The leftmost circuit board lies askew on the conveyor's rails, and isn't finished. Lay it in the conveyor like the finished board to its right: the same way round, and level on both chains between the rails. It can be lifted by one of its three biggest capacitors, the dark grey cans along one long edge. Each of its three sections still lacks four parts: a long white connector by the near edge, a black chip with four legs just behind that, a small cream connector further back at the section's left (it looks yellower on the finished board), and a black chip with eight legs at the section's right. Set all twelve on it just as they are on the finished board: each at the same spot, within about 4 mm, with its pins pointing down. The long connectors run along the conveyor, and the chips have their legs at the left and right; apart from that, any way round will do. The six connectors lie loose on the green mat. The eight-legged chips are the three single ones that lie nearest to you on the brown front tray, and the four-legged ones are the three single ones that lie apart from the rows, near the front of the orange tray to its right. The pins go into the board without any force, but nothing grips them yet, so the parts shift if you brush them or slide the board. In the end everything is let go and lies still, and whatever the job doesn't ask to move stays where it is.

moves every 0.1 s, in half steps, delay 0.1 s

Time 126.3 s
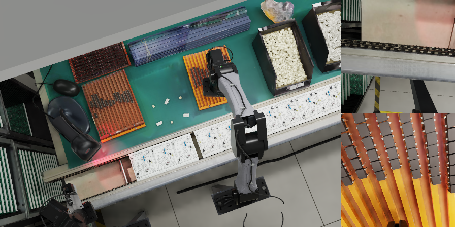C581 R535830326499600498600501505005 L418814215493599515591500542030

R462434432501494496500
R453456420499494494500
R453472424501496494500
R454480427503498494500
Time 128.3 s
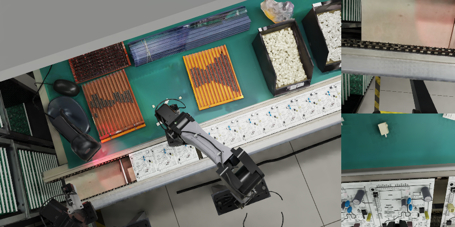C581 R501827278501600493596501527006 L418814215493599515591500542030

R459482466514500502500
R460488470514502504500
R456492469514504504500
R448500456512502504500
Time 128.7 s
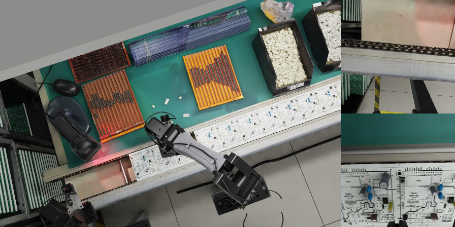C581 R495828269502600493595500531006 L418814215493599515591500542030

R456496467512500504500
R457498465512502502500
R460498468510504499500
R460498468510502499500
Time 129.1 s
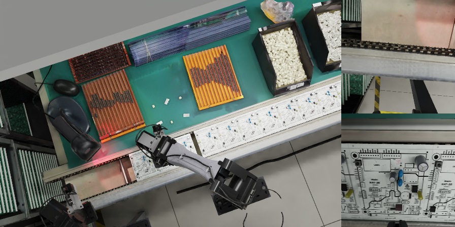C581 R488829261500600495594502535005 L418814215493599515591500542030

R461506474510502499500
R464510487510506499500
R465510493510506501500
R468504499510506501500
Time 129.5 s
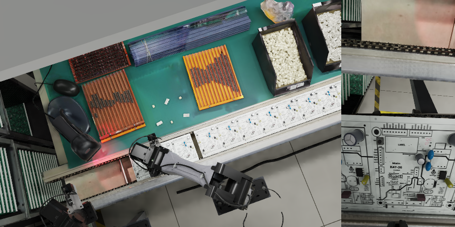C581 R485831254501600494593501537006 L418814215493599515591500542030

R473504508512506504500
R478506513512506504500
R480510515512506502500
R486514514510504499500
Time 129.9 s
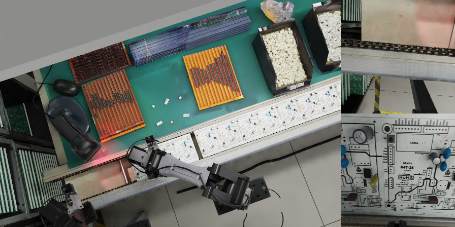C581 R482833252500600495593502536006 L418814215493599515591500542030

R490514513510504498500
R492514513510504499500
R494516511510504499500
R496512512508504497500
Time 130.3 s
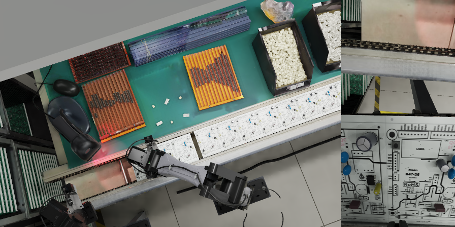C581 R481835253499600495593502536006 L418814215493599515591500542030

R496508512508504497500
R494504511508502497500
R494500511510502498500
R494500511510502498500
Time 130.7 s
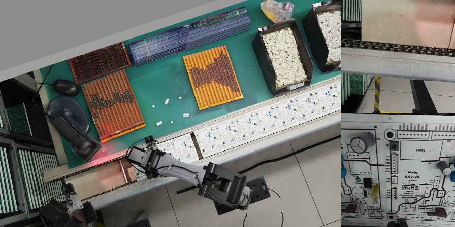C581 R482836253500600495593502536006 L418814215493599515591500542030

R494500511508502497500
R496500514508502497500
R496498514508502499500
R492494513508502501500
R491492509506502503500
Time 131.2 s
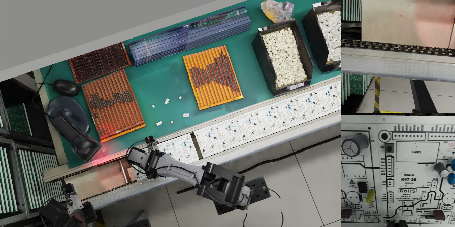C581 R482837253502600497594499535006 L418814215493599515591500542030

R491492505
R493494503
R498496502
R498496500
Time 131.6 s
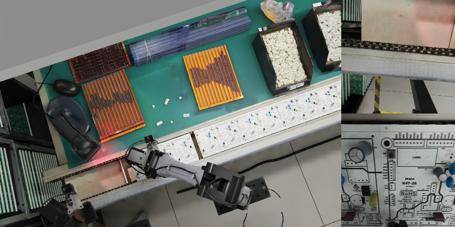C581 R481837254501600499594499534006 L418814215493599515591500542030

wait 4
R498504500
R498510500
R498516500
R502518498
R507518497
R509518495
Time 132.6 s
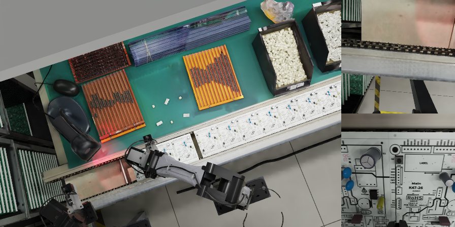C581 R479837255498600500594502534006 L418814215493599515591500542030

R513518494497500493500
R515518494497500493500
R515518494497500493500
R513514494
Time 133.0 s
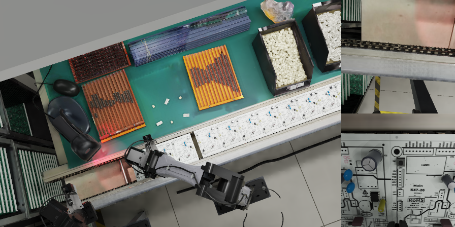C581 R479837255498600500594501534006 L418814215493599515591500542030

R509510495
R505504497
hold
hold
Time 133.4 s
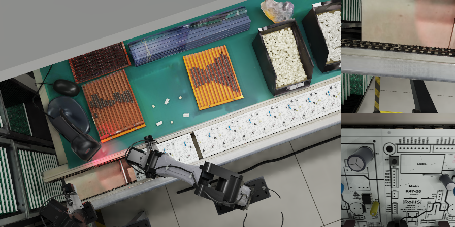C581 R481839254500600499594500534006 L418814215493599515591500542030

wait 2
R500500500500500500514
R500500500500500500510
R500500500500500500506
hold
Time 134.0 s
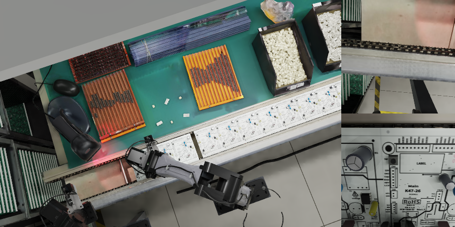C581 R481839254500600499594500534016 L418814215493599515591500542030

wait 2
R498450500
R496402499
R504398529498496500500
R510404558497492504500
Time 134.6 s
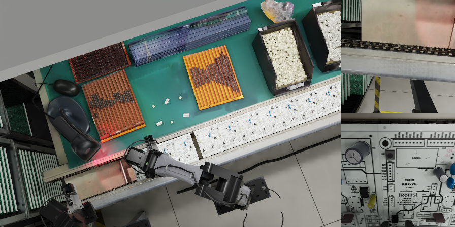C581 R481835254502600499594498534016 L418814215493599515591500542030

R523434562496490501500
R533456576494488497514
R529464577492482497514
R521468576492480499508
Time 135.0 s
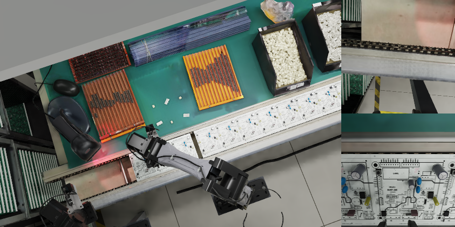C581 R483828264502600497594499535025 L418814215493599515591500542030

R525478580492480497500
R531486577491478495500
R529486575491478495500
R529484579490478497500
